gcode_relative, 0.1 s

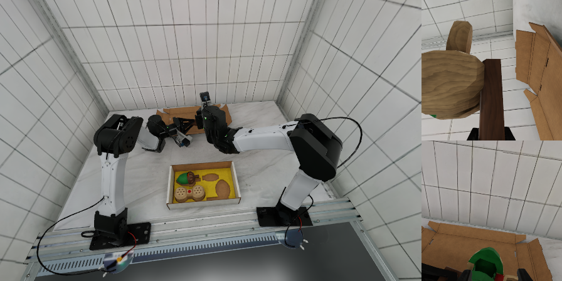R 397 -41 242, 99 8 -10, 9 -99 12, 36. L 461 25 110, 36 -93 1, 15 5 -99, 17. Camera -164 -1 675, 66 -7 -75, -11 -99 0

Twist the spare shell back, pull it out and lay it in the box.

T1 G91 G1 X-0.4 Y-5.7 Z-3.2 A-3.3 B3.8 C3.1 S36.4
T2 G91 G1 X-1.1 Y-2.5 Z-0.7 A0.1 B-0.3 C-1.7 S2.2
